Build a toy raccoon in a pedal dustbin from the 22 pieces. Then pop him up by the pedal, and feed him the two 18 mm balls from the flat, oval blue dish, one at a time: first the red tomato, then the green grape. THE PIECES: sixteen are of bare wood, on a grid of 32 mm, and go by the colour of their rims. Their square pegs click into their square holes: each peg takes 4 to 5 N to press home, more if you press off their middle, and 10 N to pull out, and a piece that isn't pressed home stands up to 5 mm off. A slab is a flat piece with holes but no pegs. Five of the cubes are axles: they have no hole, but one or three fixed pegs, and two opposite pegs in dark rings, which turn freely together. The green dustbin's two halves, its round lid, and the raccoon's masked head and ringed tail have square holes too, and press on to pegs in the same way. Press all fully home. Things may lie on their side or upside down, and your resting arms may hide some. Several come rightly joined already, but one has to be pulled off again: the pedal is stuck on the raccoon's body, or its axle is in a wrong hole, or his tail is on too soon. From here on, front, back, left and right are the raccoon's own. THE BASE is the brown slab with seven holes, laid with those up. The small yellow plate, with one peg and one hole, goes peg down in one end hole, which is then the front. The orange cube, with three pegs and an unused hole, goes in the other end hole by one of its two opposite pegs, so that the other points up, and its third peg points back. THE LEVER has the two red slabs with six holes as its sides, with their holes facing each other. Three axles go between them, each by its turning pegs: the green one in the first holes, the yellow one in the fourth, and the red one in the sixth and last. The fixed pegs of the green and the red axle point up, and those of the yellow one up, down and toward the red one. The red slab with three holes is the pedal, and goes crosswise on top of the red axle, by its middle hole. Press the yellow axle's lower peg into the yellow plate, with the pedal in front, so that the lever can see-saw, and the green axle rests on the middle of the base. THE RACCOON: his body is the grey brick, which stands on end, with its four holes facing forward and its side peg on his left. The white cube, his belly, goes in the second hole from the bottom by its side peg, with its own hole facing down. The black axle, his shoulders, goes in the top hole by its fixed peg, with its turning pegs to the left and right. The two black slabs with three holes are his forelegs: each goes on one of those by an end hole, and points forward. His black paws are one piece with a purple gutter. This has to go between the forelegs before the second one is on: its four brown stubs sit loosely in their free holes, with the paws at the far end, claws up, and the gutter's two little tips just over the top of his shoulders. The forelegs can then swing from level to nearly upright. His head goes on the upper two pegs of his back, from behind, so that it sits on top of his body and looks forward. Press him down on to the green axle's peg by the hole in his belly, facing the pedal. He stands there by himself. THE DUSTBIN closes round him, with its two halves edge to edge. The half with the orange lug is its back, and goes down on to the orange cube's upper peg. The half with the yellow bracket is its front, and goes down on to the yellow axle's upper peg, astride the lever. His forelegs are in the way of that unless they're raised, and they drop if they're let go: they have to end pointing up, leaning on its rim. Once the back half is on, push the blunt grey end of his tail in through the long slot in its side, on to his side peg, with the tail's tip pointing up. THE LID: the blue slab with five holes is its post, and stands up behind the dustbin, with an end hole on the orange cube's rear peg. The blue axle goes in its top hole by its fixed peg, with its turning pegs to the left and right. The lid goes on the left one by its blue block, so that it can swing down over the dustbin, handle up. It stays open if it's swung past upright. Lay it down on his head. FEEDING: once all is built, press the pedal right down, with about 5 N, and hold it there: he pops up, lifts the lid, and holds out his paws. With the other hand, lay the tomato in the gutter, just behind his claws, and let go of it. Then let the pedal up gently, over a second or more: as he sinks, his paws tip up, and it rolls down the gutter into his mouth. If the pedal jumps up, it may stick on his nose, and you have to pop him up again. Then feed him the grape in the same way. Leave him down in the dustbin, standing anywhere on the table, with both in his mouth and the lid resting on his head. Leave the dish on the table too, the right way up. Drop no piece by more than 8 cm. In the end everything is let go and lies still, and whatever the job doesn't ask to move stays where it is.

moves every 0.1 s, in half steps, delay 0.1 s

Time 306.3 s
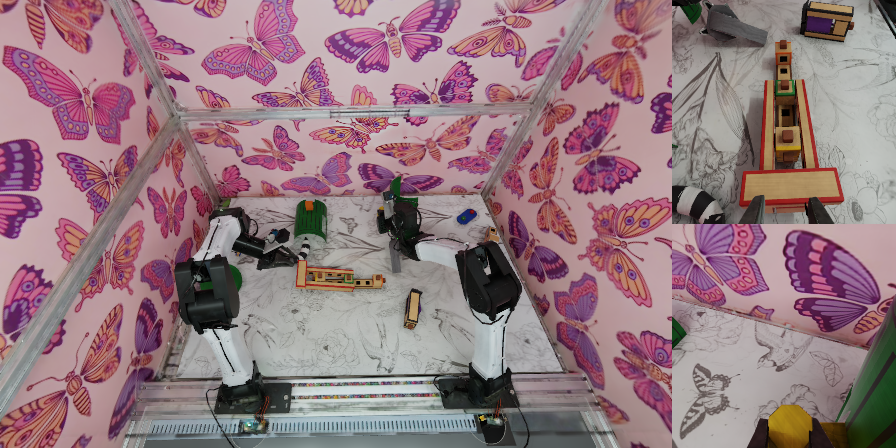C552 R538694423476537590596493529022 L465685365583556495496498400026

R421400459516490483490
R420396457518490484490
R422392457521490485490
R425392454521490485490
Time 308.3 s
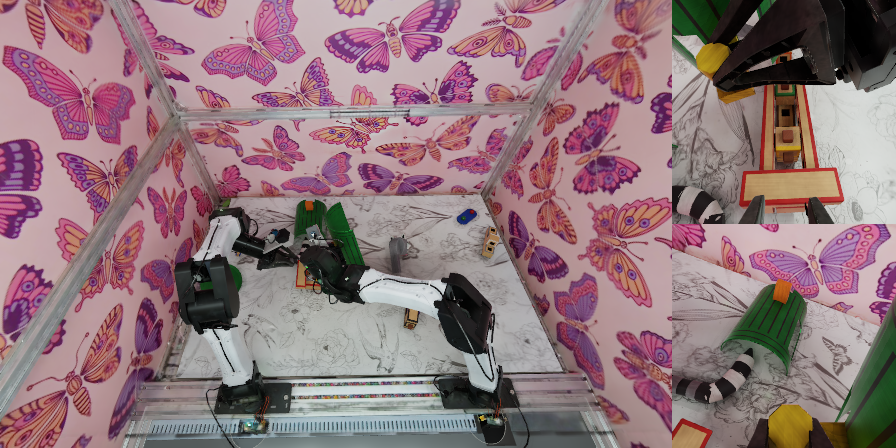C552 R485680376484540590594479526022 L465685365583556495496498400026

R502468458517536528490
R503468461518532526490
R507468475515526521490
R509472481515522516490
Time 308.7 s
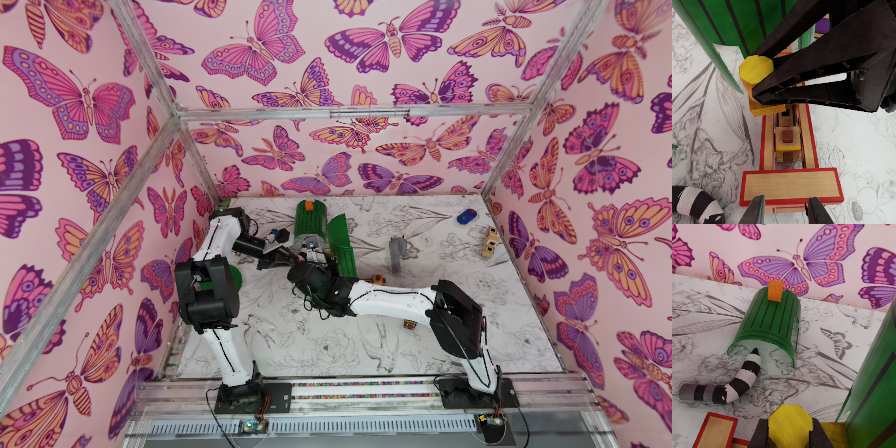C552 R483681370492534594599489513022 L465685365583556495496498400026

R507476483512518513490
R507480483514516512490
R504482480512514511490
R504486480511512509490
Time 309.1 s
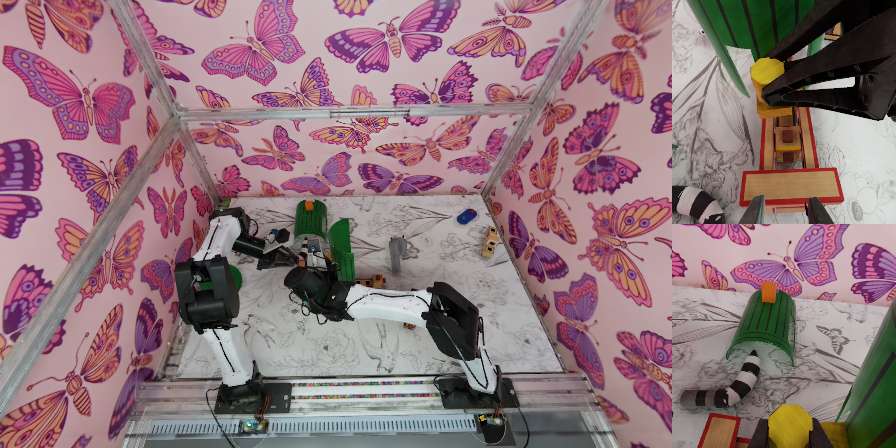C552 R483681368495532595600494507022 L465685365583556495496498400026

R505492482511512507490
R507496481510512505490
R508494485509510503490
R509490487509510503490
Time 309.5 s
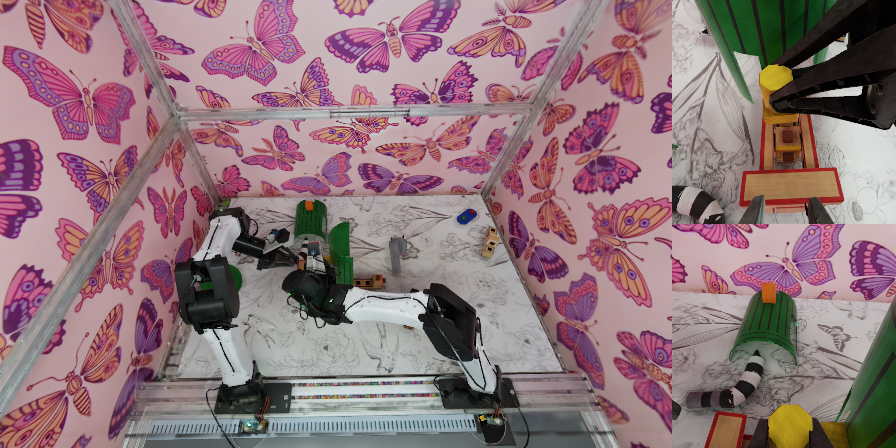C552 R483682367496531595600497505022 L465685365583556495496498400026

R509484489509508501490
R509482489509508501490
R509482489509508501490
R509482489509508501490
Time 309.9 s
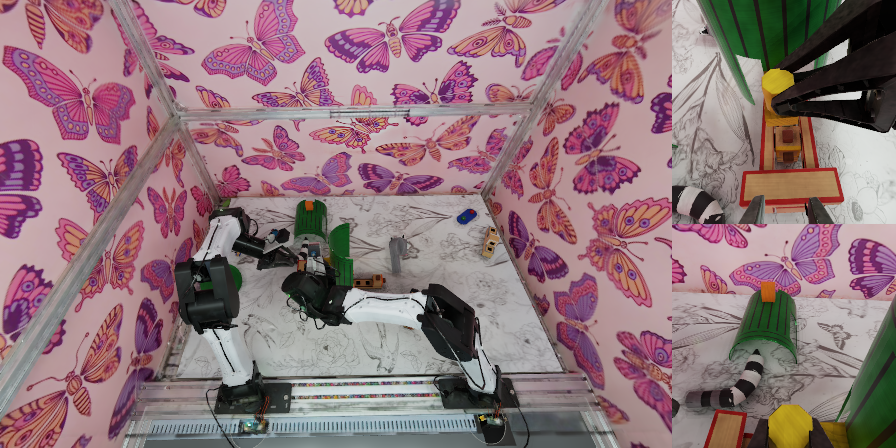C552 R483683367497530595600498504022 L465685365583556495496498400026

R509482487508508500490
R509484487508508500490
R509484487508506500490
R509484487508506500490
R509484487508506500490
R509482487508506500490
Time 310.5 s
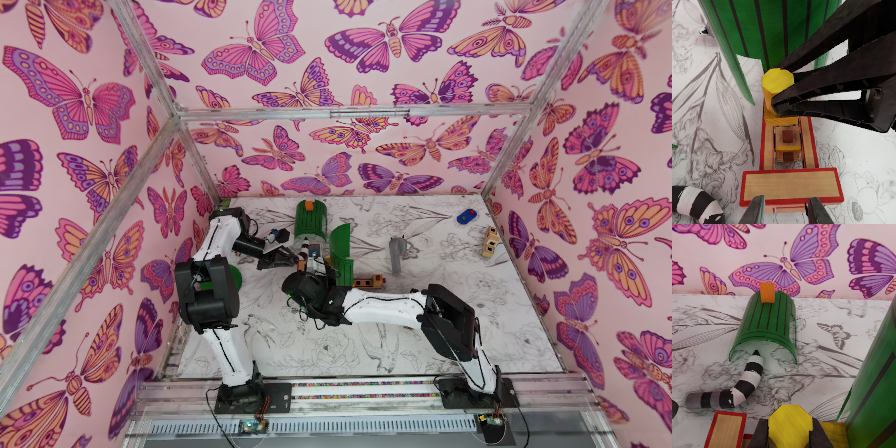C552 R483683367497530595600498504022 L465685365583556495496498400026

R507480488508506500490
R507480488508506500490
R507480488508506500490
R509480487508506500490
R509482487508506498490
R509482487508506498490
R509482489508506498490
R509480487508506498490
R509482487508506498490
R509482487508506498490
R509482487508506498490
R509482487508506498490
R509482487508506498490
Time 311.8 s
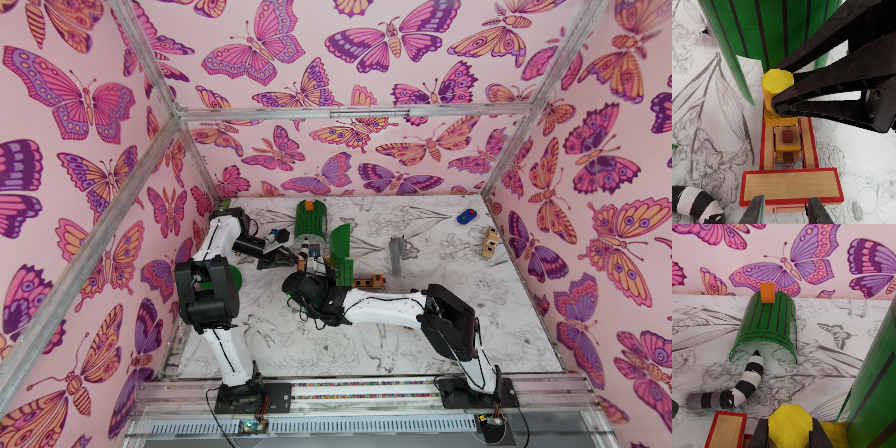C552 R483683367497530595600499503022 L465685365583556495496498400026

R507482489506506498490
R506484494506504500490
R506486500
R507488502
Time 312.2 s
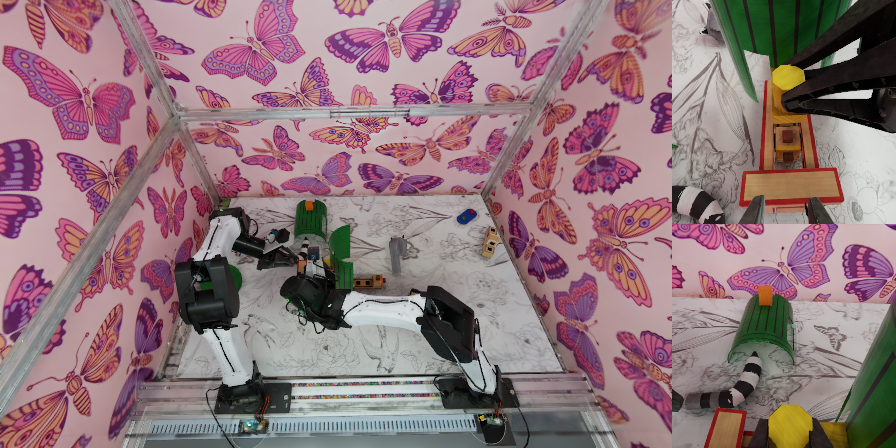C552 R483682365499527596600497502022 L465685365583556495496498400026

R504488501
R504486501
R504486501
R504486501
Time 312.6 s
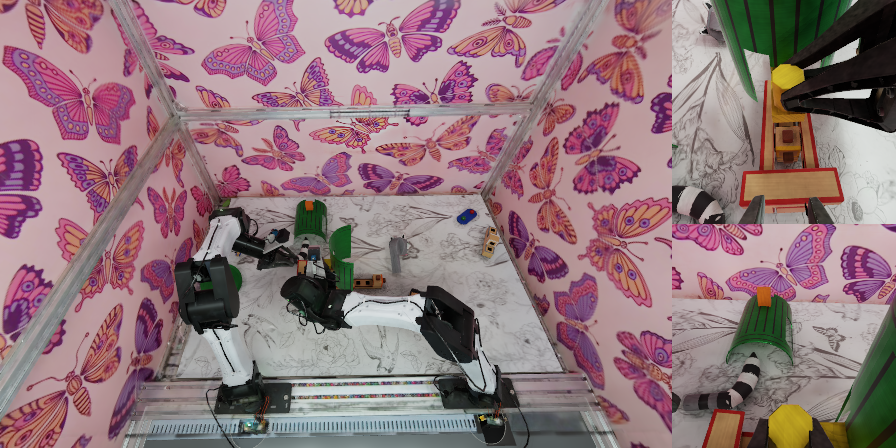C552 R483682365499527596600497501022 L465685365583556495496498400026

R504486501
R504486501
R502486501
R502486501
R502486501
R502488501
R502488501
R502488501
R502488501
R502488501
R502488501
R502488501
R502488501
R502488501
R502490501
R502494501
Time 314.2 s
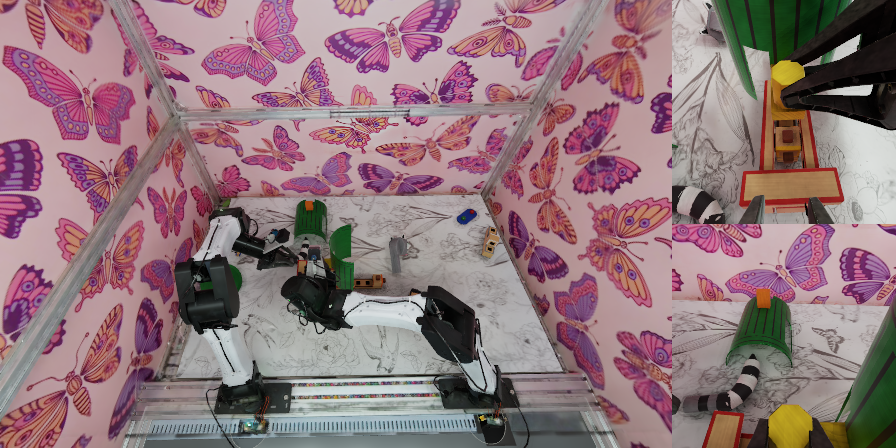C552 R483681365499526597600498501022 L465685365583556495496498400026

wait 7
R496508499
R493516496501502502490
R493524496
R495530497
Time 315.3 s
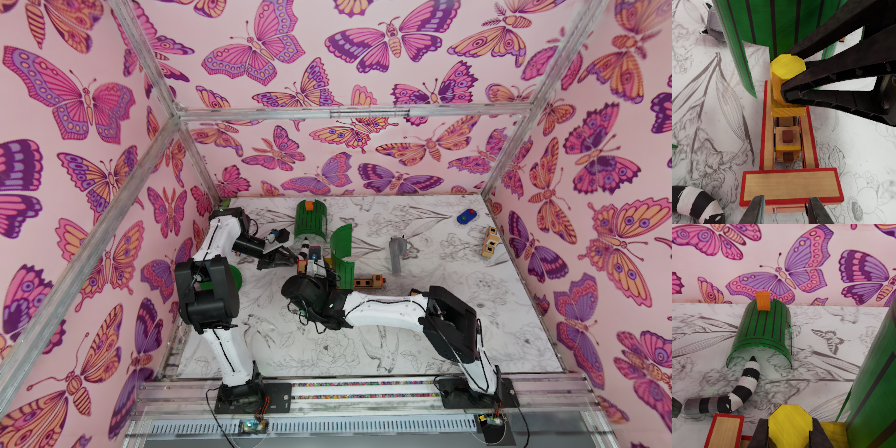C552 R484681365499526597600498501022 L465685365583556495496498400026

R493540498
R493548498
R493552498
R491558499
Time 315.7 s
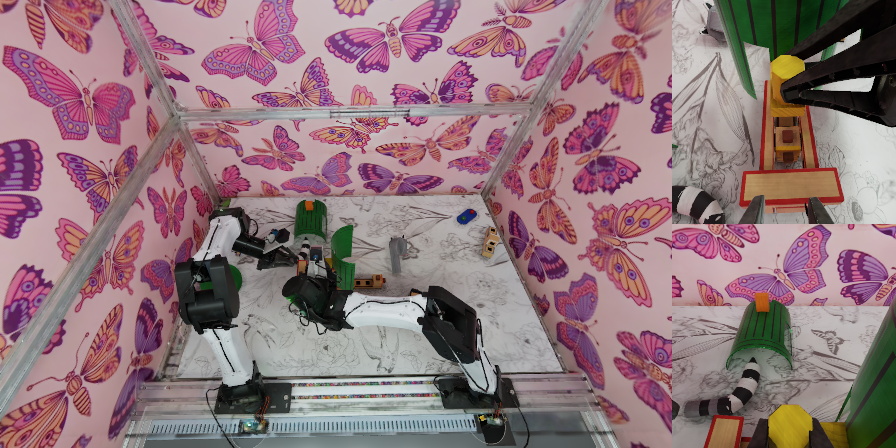C552 R484681365500525597600500500022 L465685365583556495496498400026

R491554497
R491558497
R491558499
R491560499
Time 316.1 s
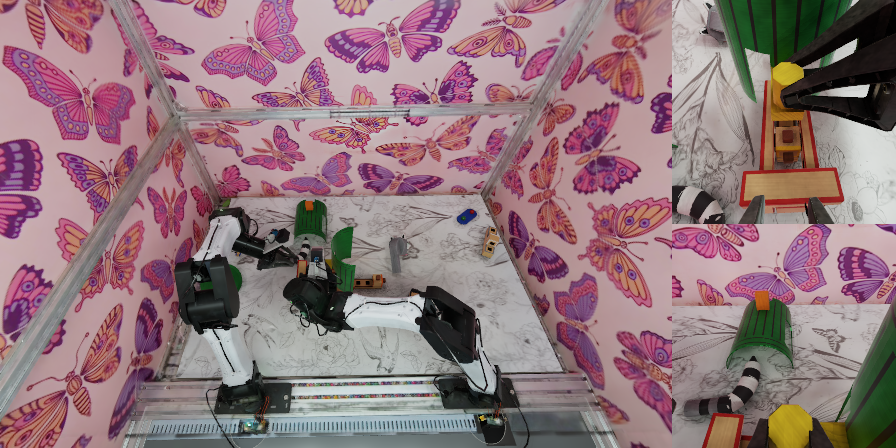C552 R484683365500524597600501500022 L465685365583556495496498400026

R491562499
R493562496
R493558498
R493552498
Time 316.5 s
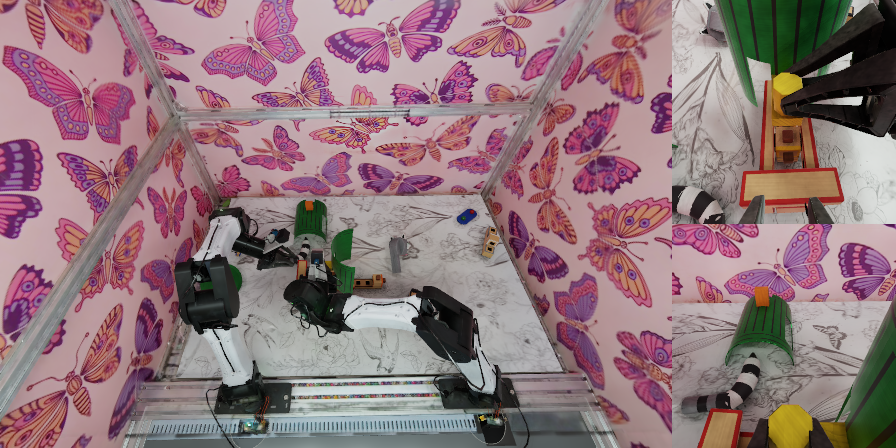C552 R484685365500524597600501500022 L465685365583556495496498400026

R493548498
R493546498
R493546498
R493544498
R493544498
R493546498
R493546498
R493546498
R493546498
R493546498
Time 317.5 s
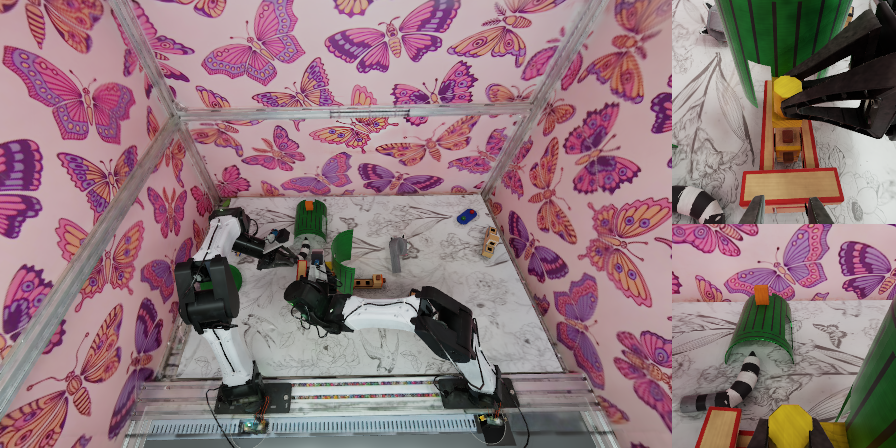C552 R484687365500524597600501500022 L465685365583556495496498400026

R493540498
R495524497
R497506497
R497498497
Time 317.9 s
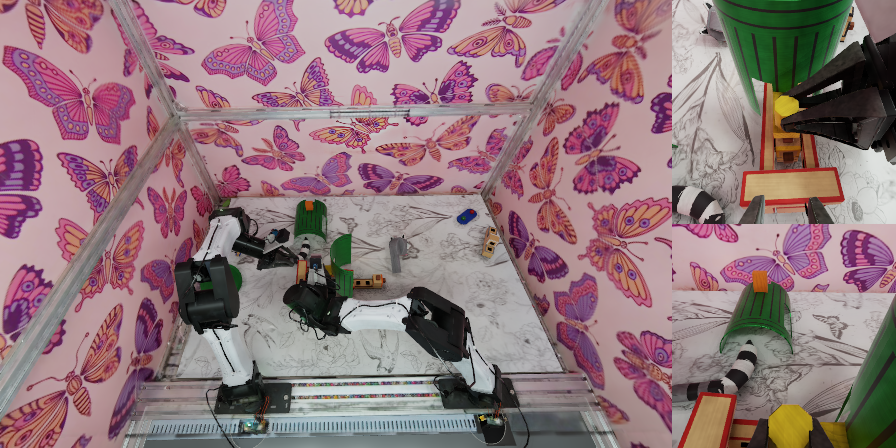C552 R483692366501526597600498500022 L465685365583556495496498400026

R497496497
R497496497
R497496497
R497496497
R497496497
R497496497
R497496497
R497496497
R499496498
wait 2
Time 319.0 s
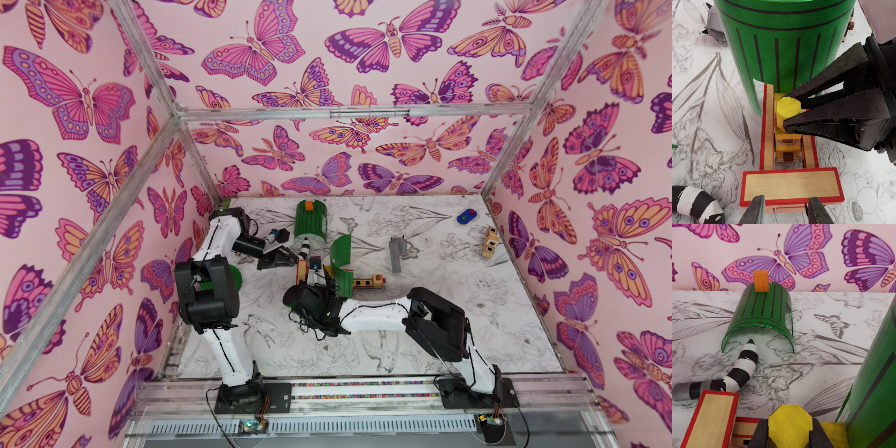C552 R483692365500526597600499500022 L465685365583556495496498400026

hold
R500504500
R499510498501498502490
R499516498
R499514498502496501490
R496516499
R494516500
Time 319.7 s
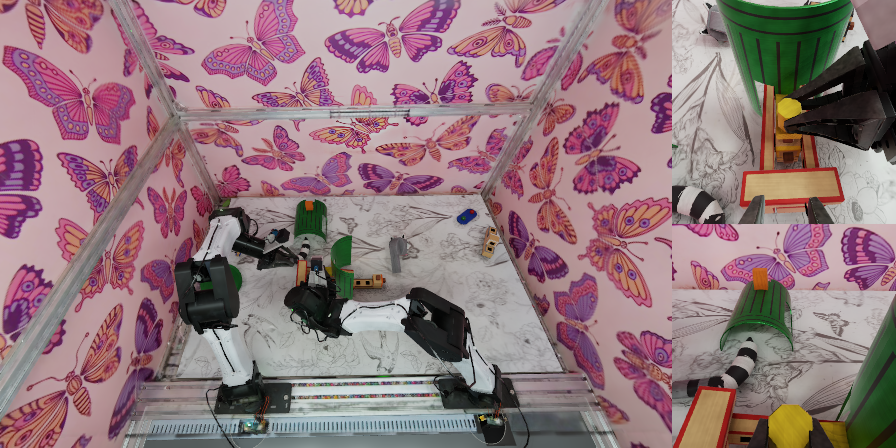C552 R484694365500525597600499500022 L465685365583556495496498400026

R494514500
R494514500
R496518499
R496516499
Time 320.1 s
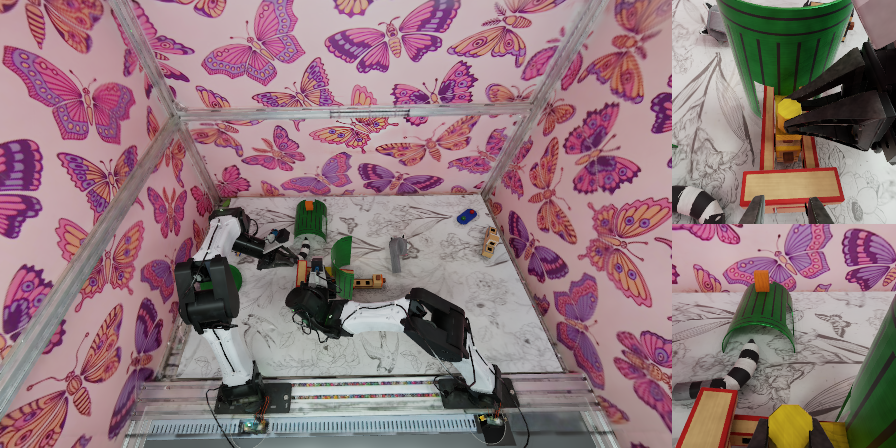C552 R483694365499524597600501501022 L465685365583556495496498400026

R496518499
R496518499
R496518499
R496518499
R496518499
R498516499
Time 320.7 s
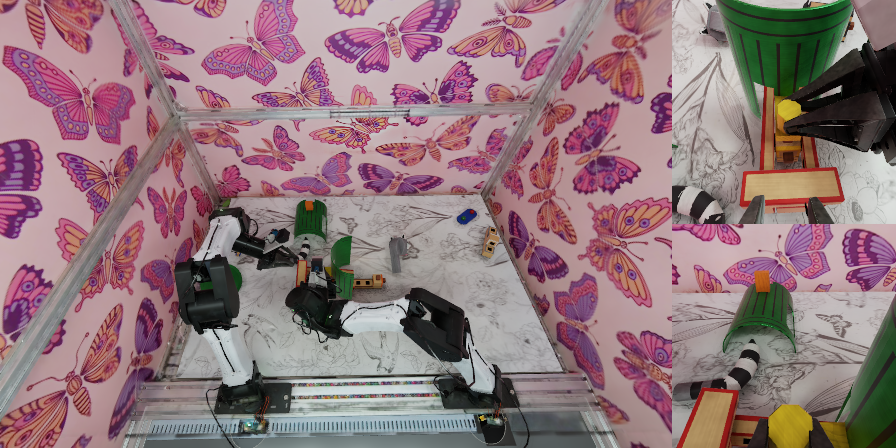C552 R483694365499524597600501501022 L465685365583556495496498400026

R498510499
R498504499
hold
hold
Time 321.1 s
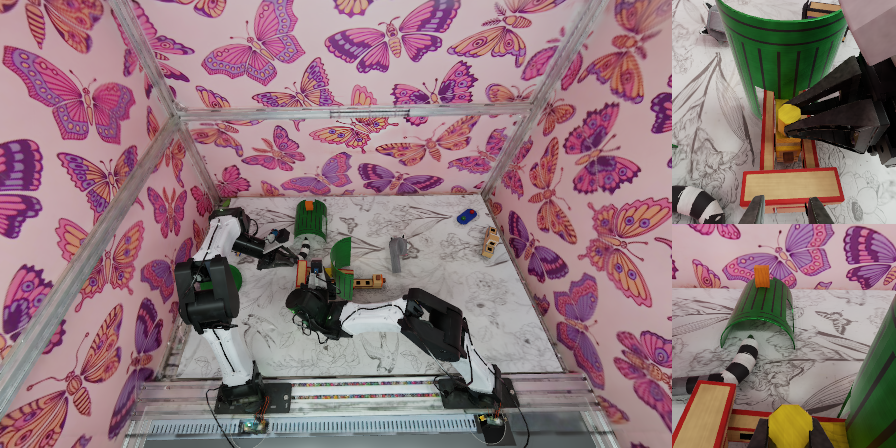C552 R483696365499524597600499501022 L465685365583556495496498400026

hold
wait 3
R500504500
R500508500
R500514500
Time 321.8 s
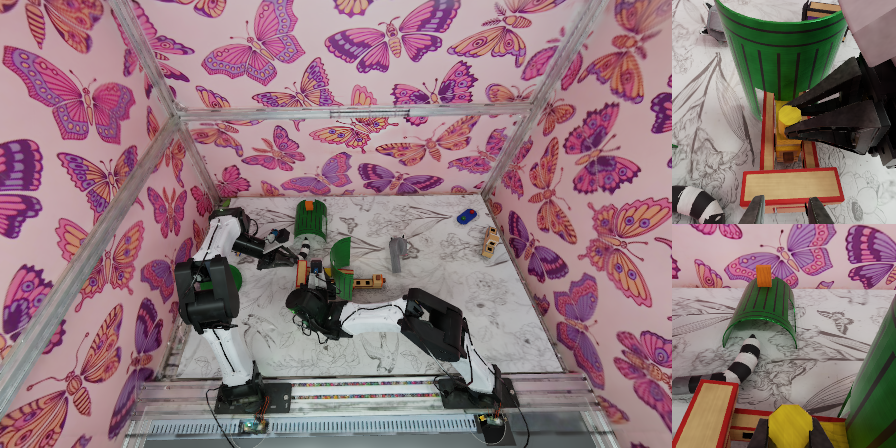C552 R483696365498524597600500502022 L465685365583556495496498400026

R500516500498502501490
R500516500
R500514500
R500508500
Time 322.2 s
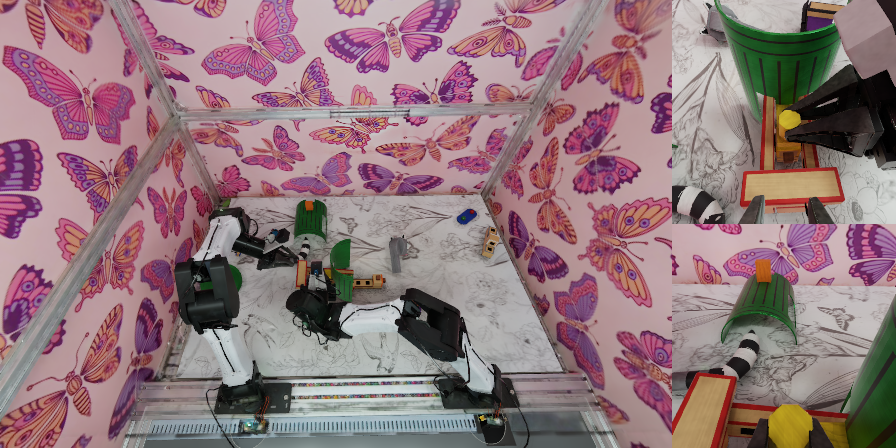C552 R483698365499525597600499502022 L465685365583556495496498400026

R500506500
R500506500
R500506500
R500506500
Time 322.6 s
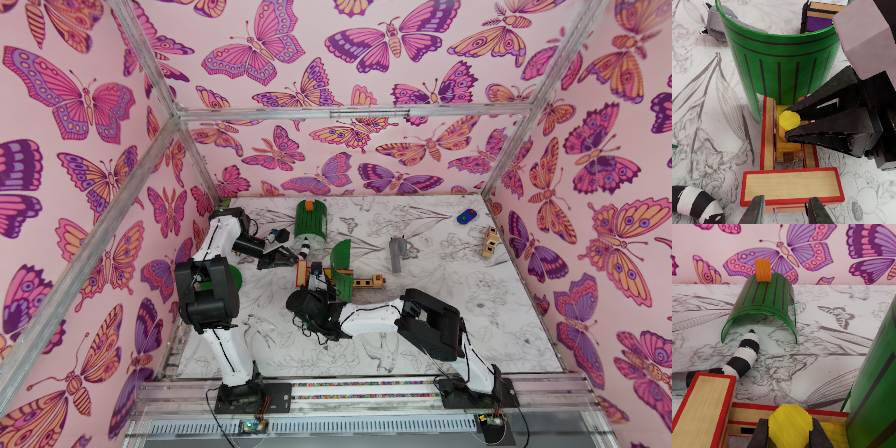C552 R483698365499525597600500501022 L465685365583556495496498400026

R500504500
R500504500
R500504500
R500504500
R500504500
R500504500
R500504500
R500504500
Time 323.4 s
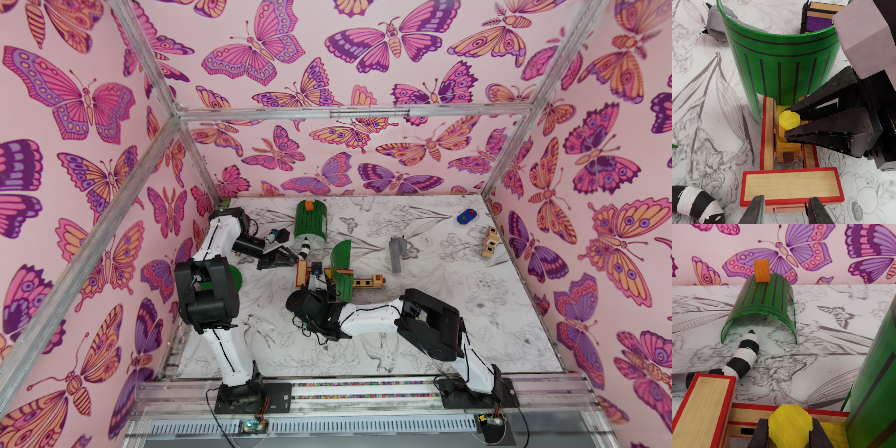C552 R483698365499525597600501501022 L465685365583556495496498400026

R500504500
R500504500
hold
hold
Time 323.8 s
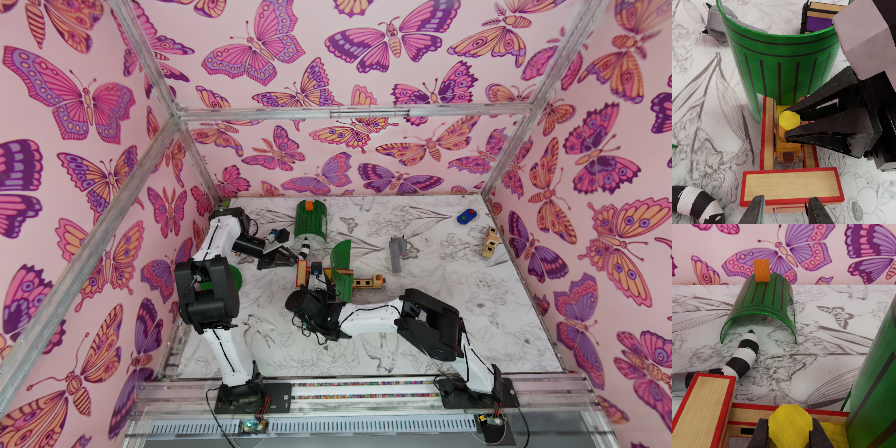C552 R483699365499525597600500501022 L465685365583556495496498400026

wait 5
R501518498496498495490
R503532495493496490490
R504548493492494486490
R508556491488494483490
R511570488485492479490
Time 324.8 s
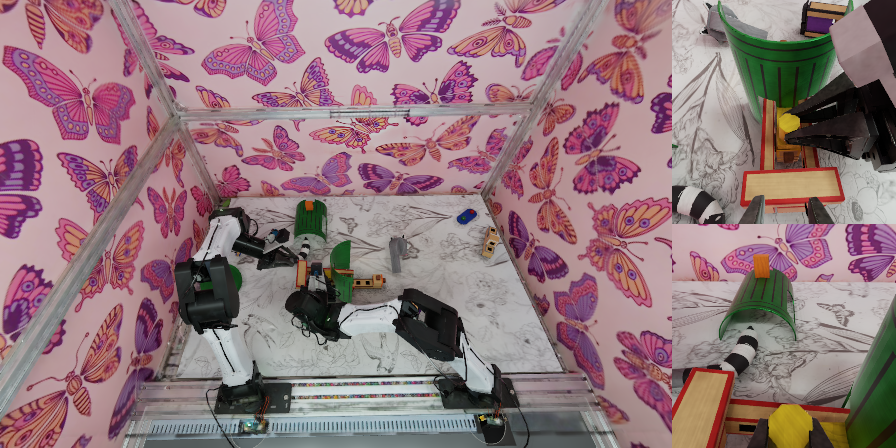C552 R483700365500525597600500501022 L465685365583556495496498400026

R512586486482490474490
R516596483481488470490
R519610482477486465490
R519610482477488465490
R519610482477488467490
R519610482477488467490
R519610482477486467490
R512580486484490476490
R508552491489494485490
R505530494495496491490
R502506499499498498490
R502502499499498498490
R500500500500498500490
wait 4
R500500500500498500521
R500500500500498500521
R500500500500500500518
R501494502
R501492502502502506500
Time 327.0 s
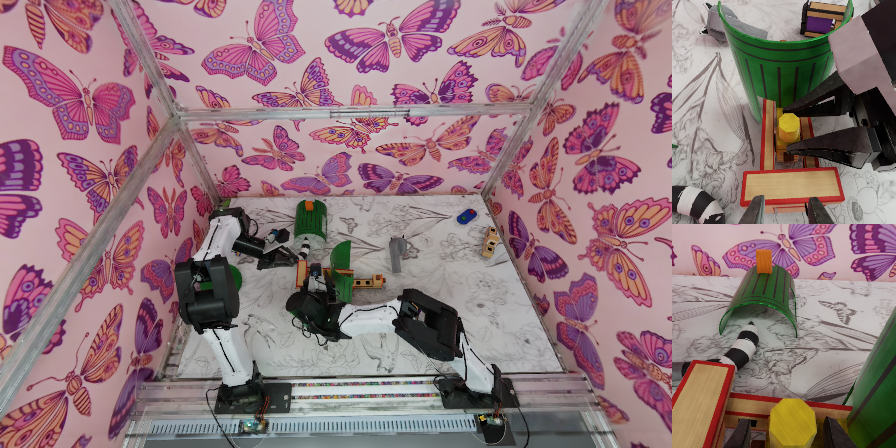C552 R483701364499526597600497502041 L465685365583556495496498400026

R501490502502502506500
R501490502502502506500
R502490501502504506500
R502490501502504506500
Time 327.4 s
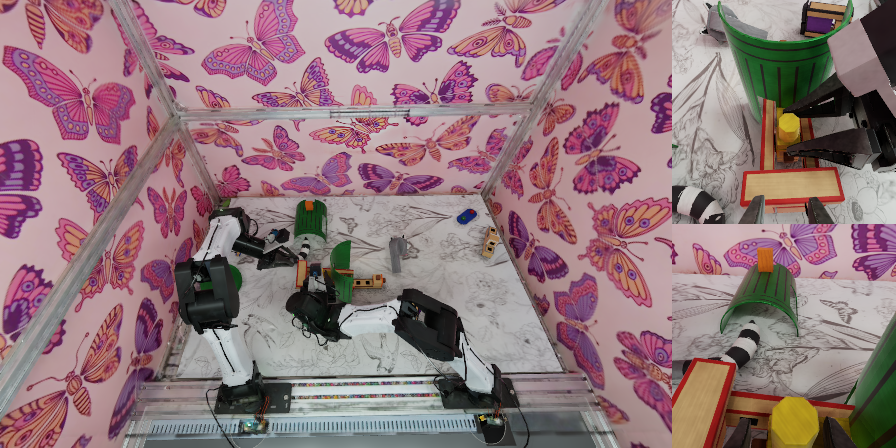C552 R483701364498527596600497503041 L465685365583556495496498400026

R502488501504504505500
R502488501504504505500
R502488501504504505500
R502488501502504506500
R502488501502504508500
R502488501502504506500
R502488501502504506500
R503488503504504505500
R503488503504504505500
R502488501502504506500
R502488501502504508500
R502488501502504506500
R502488501504504505500
R502488501504504505500
R502488501502504506500
R503488503502504508500
R502488501504504505500
R502488501504504505500
R503488503502504506500
R502488501502504508500
R502488501502504506500
R502488501502504506500
R499480484502502508500
R495474464500500508500
R486456441499492509500
R482440426495486512500
R473410427491478517500
R463386432489470524500
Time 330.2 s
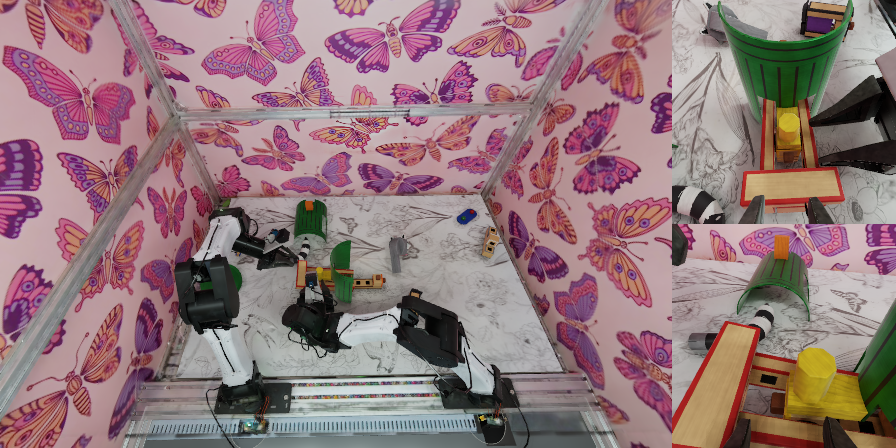C552 R479702355492530595599495510041 L465685365583556495496498400026

R459376439487462527500
R457382442486456523500
R459390441487452519500
R459394439489450518500
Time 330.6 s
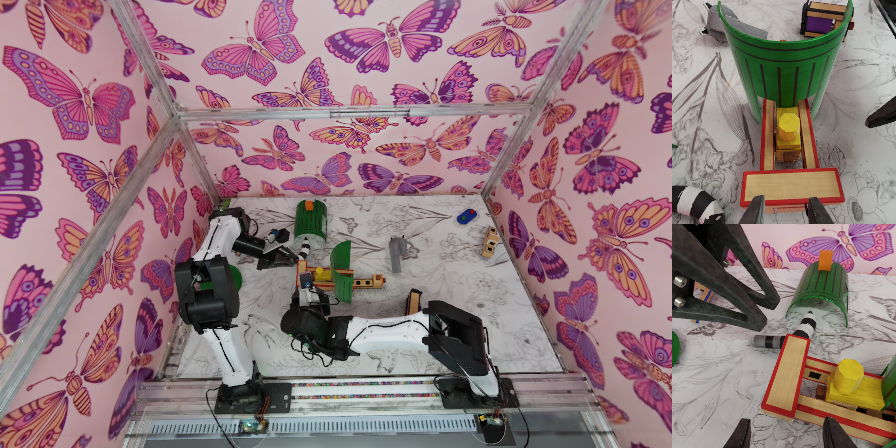C552 R472687345471534589596507529041 L465685365583556495496498400026

R472386448491450519500
R483378459494448521500
R510394499495466518500
R530412537497482518500
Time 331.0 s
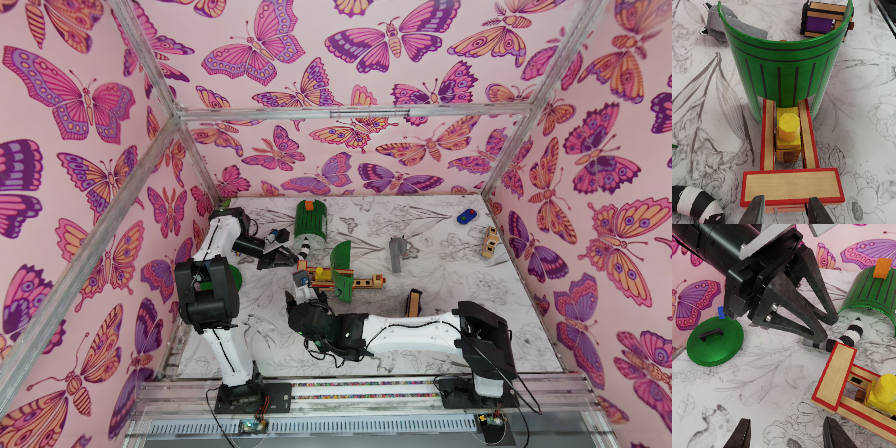C552 R467677338450536579586513548041 L465685365583556495496498400026

R545434566498496515500
R555458577499506511500
R556462573499510511500
R556458569502512512500
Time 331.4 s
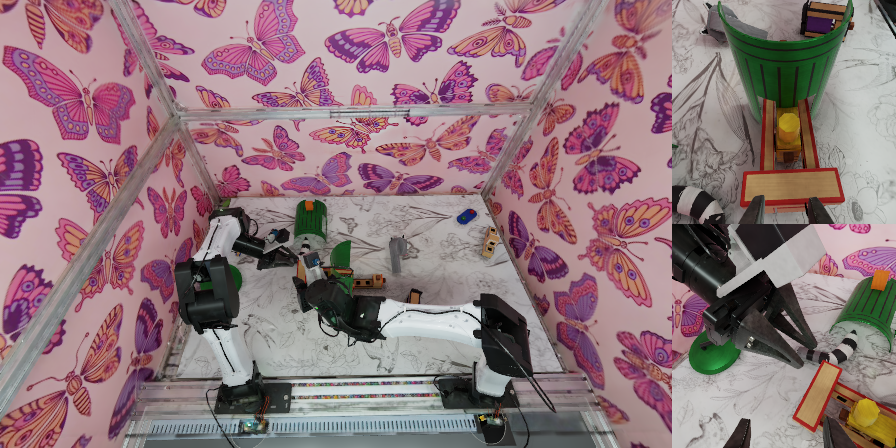C552 R473671347446537575584517552041 L465685365583556495496498400026

R561454571502516514500
R566452572503518516500
R568450573505518515500
R570452571505518515500
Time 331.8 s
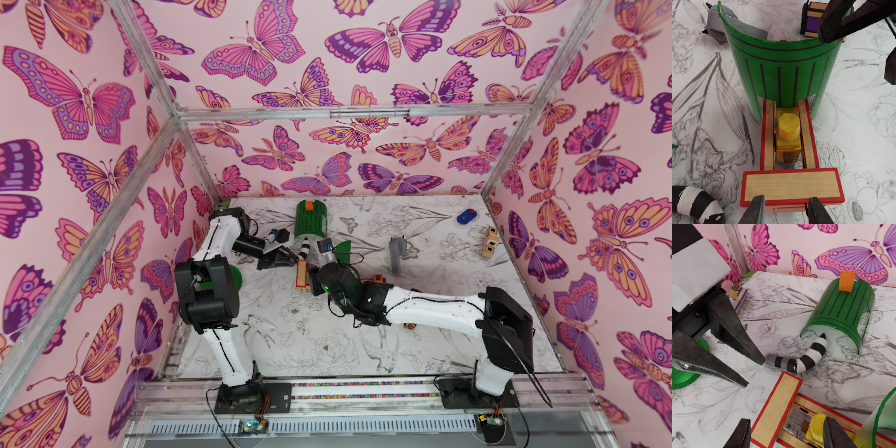C552 R482673358452539579588516545041 L465685365583556495496498400026

R571450568505520517500
R570450566505520517500
R572450564507520517500
R576450563507520517500
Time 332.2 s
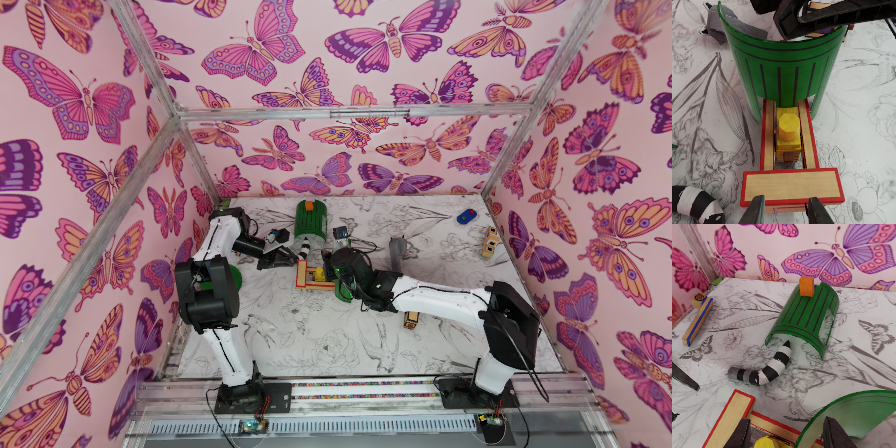C552 R491674368460540582592516537041 L465685365583556495496498400026

R577450562507520517500
R581448559508520519500
R580448557510520518500
R581450553509520516500
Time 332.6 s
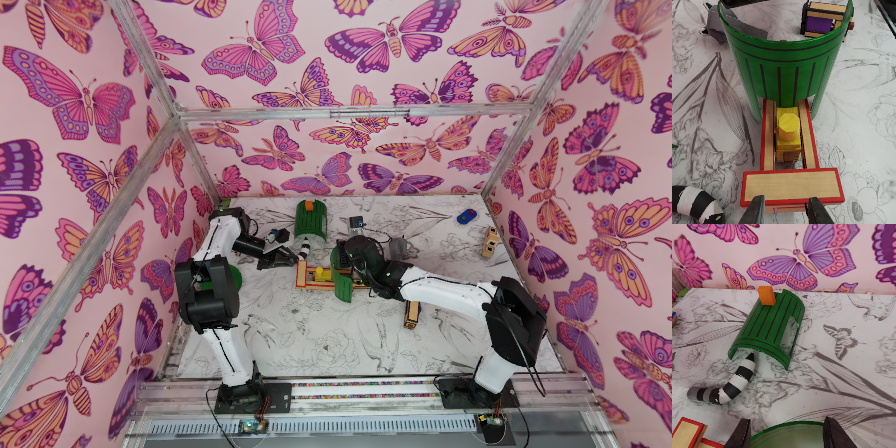C552 R505676379470541586595516526041 L465685365583556495496498400026

R580450551509520516500
R584450550509520516500
R585452547511522515500
R589452544511522515500
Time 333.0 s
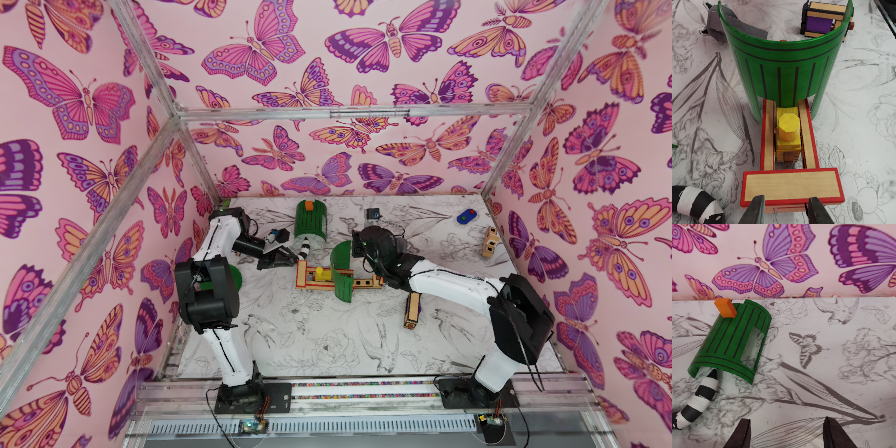C552 R517677387479542588597517515041 L465685365583556495496498400026

R588452540511522515500
R589450540511520515500
R591450537513520515500
R592450535513522515500
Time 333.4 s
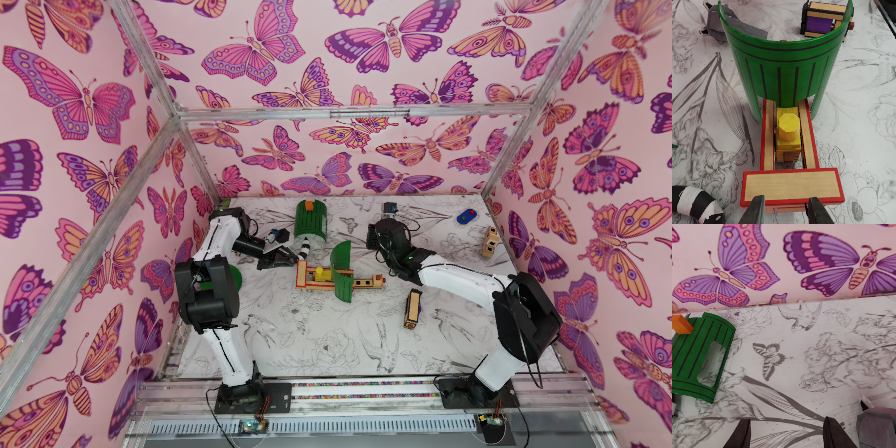C552 R529678393488543590598516506041 L465685365583556495496498400026

R591452531512522513500
R590452529512522513500
R594454526514520512500
R595454523514520512500
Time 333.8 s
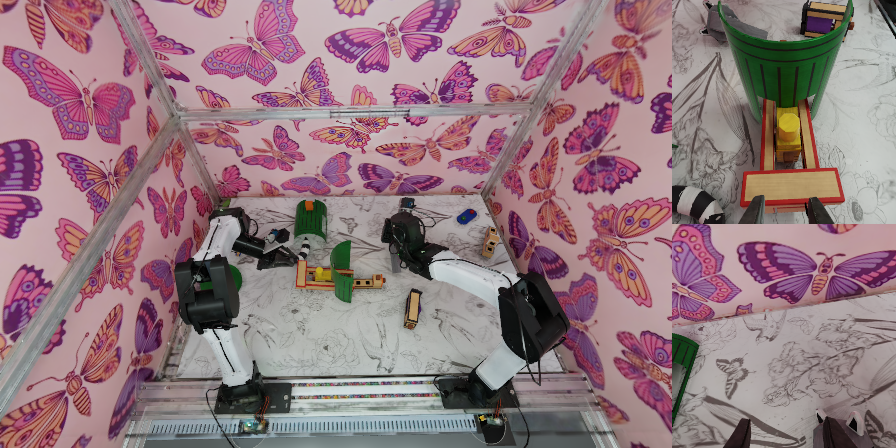C552 R543679399497543590598517495041 L465685365583556495496498400026

R596454519514522512500
R593452518514522512500
R595452515516522512500
R595454511516522510500
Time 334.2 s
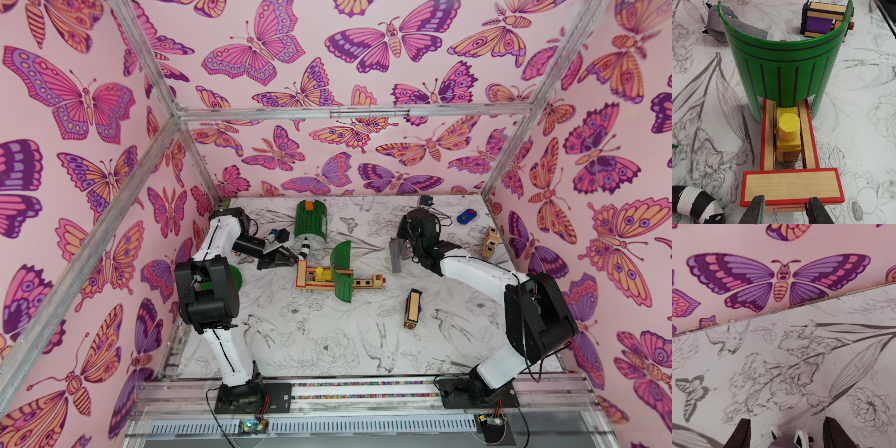C552 R558681402507544590597517484041 L465685365583556495496498400026

R597456508516522510500
R596454506516522510500
R595454504516522510500
R596454500517522509500
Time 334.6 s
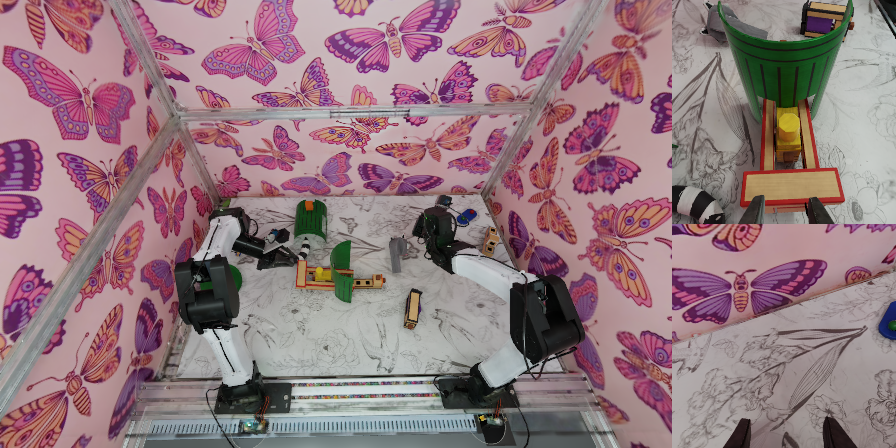C552 R573682403517545588595517473041 L465685365583556495496498400026

R596454498517522507500
R594456494517522507500
R594454492517522507500
R595456490517522507500
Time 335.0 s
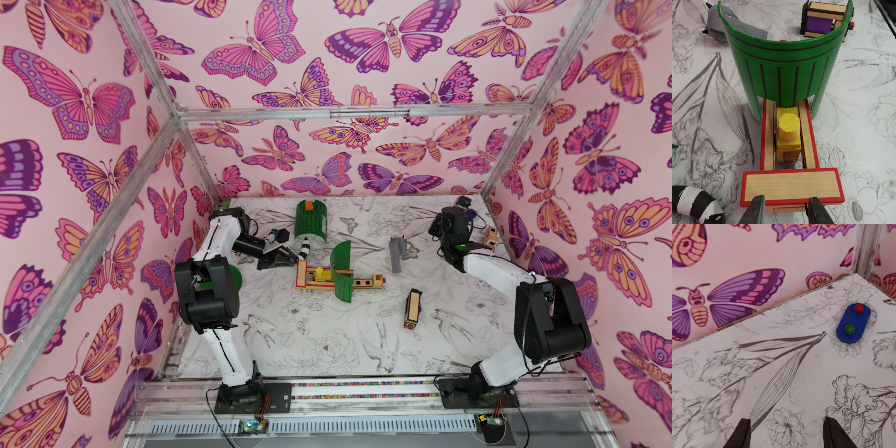C552 R588683403527545585591517462041 L465685365583556495496498400026

R594458486518520505500
R593458482518520505500
R592460480518520505500
R589462477516520504500
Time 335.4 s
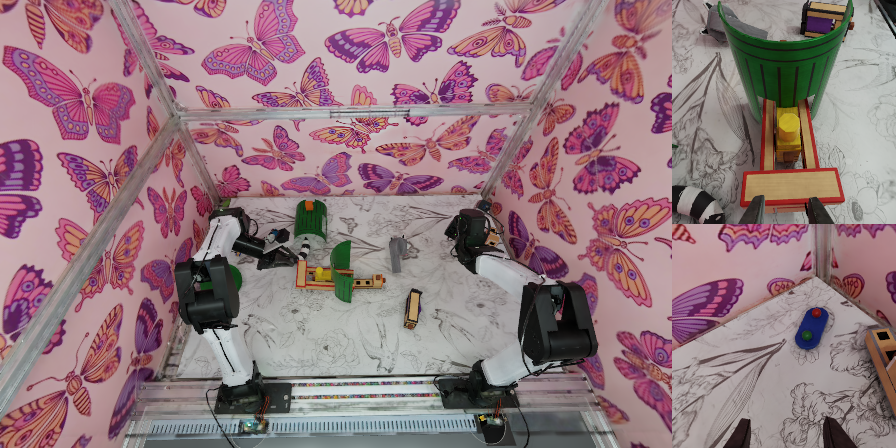C552 R603685400536546581586518452041 L465685365583556495496498400026

R589466475515518502500
R585472472515516500500
R574488467511510496500
R563500466508504493500
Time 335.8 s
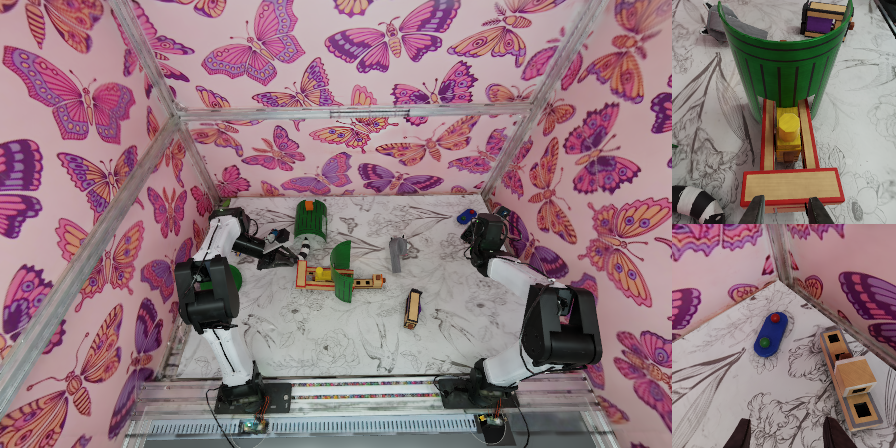C552 R619688395544548576580517442041 L465685365583556495496498400026

R549502470508500491500
R537506472505492490500
R528512475505488488500
R518504482507488489500
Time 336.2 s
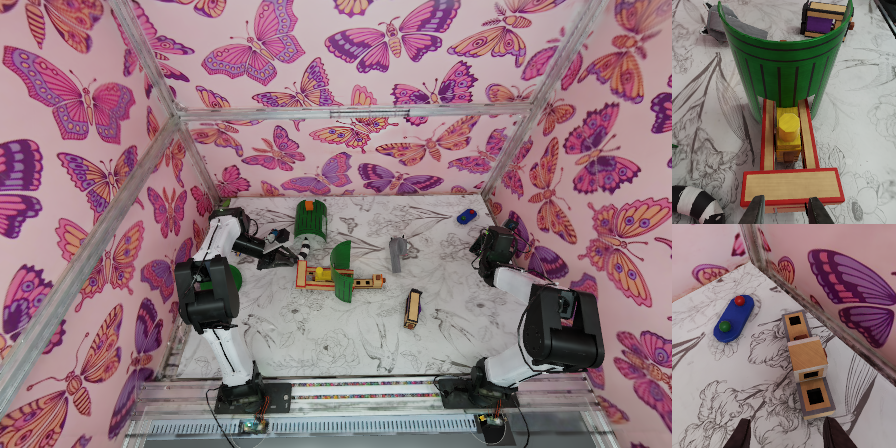C552 R626697389546551573580512441041 L465685365583556495496498400026

R512508484507484488500
R510508486507484488500
R512502490507488489500
R511506495506488492500
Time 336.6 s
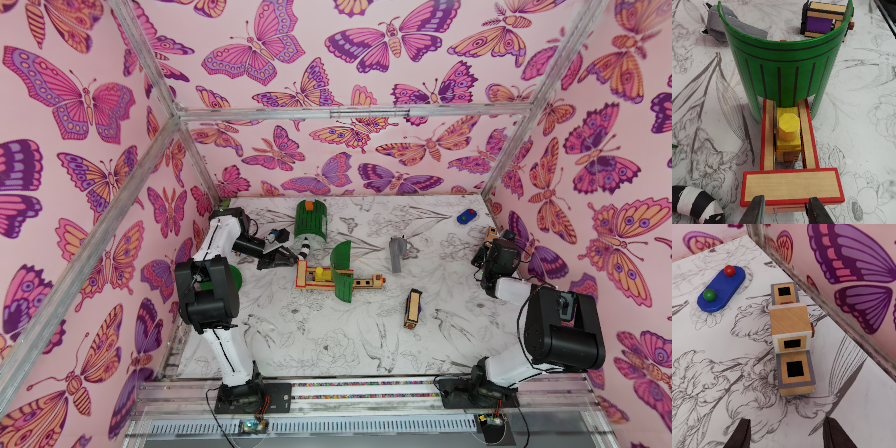C552 R628706382542554573585505447041 L465685365583556495496498400026

R511504503508488491500
R513506500508490493500
R514504506506492494500
R514494512509494495500
